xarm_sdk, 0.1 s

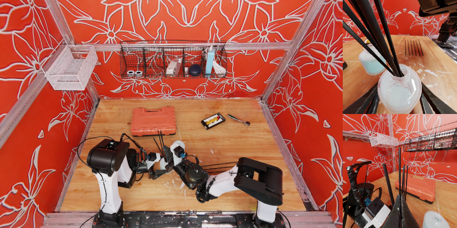R 258 97 186, 79 60 10, 61 -79 -6, 2. L 248 101 42, 20 -97 -17, -98 -20 0, 67. Camera -130 69 877, 65 0 -76, 0 -100 0
right.set_servo_cartesian([258.5, 96.7, 186.2, -28.4, -83.3, -114.1])
right.set_gripper_position(21)
left.set_servo_cartesian([248.1, 100.9, 42.3, 179.5, -80.3, -77.9])
left.set_gripper_position(618)

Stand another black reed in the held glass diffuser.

right.set_servo_cartesian([255.3, 96.4, 174.1, -24.2, -84.0, -118.2])
right.set_gripper_position(0)
left.set_servo_cartesian([249.4, 101.7, 40.7, 177.4, -79.8, -75.1])
left.set_gripper_position(544)
